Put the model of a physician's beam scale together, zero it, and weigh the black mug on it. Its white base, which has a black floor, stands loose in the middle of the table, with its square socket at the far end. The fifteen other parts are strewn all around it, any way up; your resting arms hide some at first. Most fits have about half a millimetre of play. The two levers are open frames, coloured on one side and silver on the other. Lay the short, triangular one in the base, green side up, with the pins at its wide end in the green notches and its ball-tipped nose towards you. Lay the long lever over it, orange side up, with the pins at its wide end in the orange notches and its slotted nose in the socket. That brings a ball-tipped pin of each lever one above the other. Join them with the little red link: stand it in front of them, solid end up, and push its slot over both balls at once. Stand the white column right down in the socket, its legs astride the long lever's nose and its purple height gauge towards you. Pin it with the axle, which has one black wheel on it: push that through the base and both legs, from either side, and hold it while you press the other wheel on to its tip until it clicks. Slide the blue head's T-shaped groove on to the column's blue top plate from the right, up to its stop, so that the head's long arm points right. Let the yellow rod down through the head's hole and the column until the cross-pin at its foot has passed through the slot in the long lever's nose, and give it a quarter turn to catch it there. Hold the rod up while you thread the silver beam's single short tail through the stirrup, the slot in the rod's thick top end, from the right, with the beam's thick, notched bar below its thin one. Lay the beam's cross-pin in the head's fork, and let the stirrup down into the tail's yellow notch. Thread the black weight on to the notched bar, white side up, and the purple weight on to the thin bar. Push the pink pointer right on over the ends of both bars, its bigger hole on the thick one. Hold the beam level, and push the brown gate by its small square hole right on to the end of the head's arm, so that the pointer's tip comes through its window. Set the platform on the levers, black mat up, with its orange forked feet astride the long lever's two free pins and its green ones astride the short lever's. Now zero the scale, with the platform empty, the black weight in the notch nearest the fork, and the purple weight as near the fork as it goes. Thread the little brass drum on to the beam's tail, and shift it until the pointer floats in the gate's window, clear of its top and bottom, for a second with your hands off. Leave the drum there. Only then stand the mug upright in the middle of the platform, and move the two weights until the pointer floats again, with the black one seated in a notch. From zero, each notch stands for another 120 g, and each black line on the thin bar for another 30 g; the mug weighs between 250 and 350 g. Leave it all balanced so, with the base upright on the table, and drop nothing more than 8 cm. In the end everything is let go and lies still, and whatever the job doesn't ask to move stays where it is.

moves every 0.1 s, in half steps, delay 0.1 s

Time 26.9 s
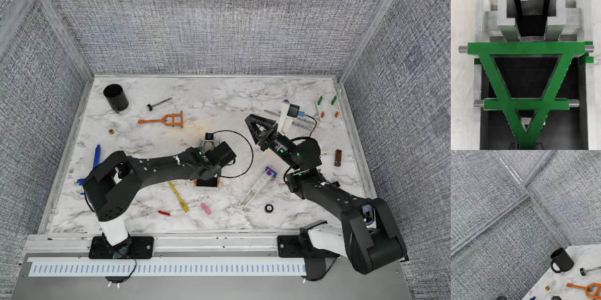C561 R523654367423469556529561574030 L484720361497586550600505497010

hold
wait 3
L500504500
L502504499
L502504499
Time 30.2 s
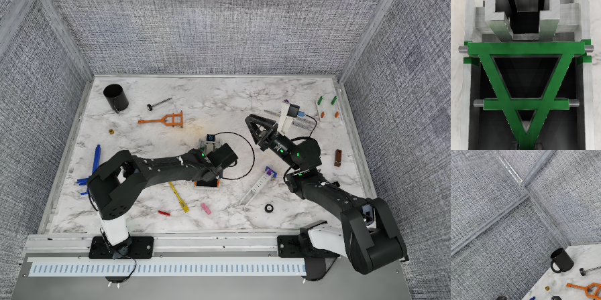C561 R523654367423469556529561574030 L485722361497586551600505498010

L499506498
L499504498
L499504498
L501504497496502498491
L501504497
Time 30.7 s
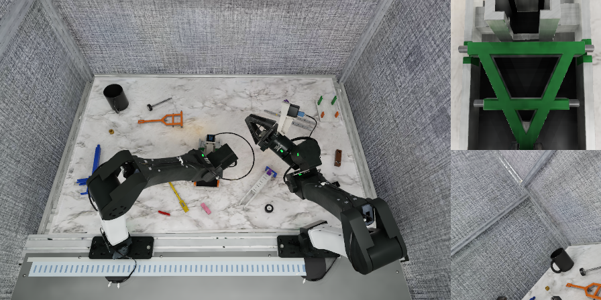C561 R523654367423469556529561574030 L485722361497586551600505498010

L502504496
L502506496
L504506495495502496491
L504506495497502495491
L504506495496502493491
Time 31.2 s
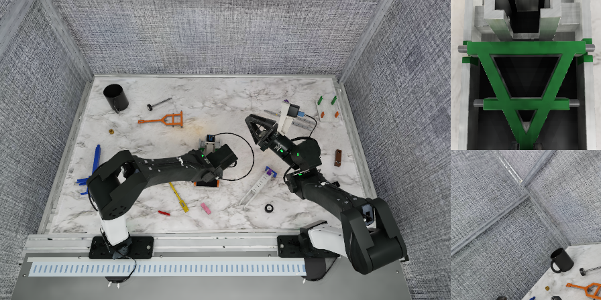C561 R523654367423469556529561574030 L485722361497586551600505498010

L504508495496502493491
L505506497495502492491
L504506495495502492491
L502506496495502492491
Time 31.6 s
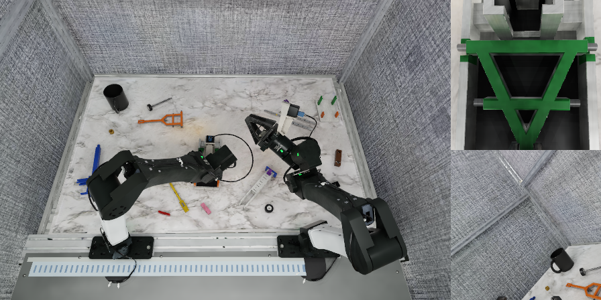C561 R523654367423469556529561574030 L485723361498585552600504498010

L501506494495502492491
L501506494493502493491
L501504494491502494491
L501504494492502495491
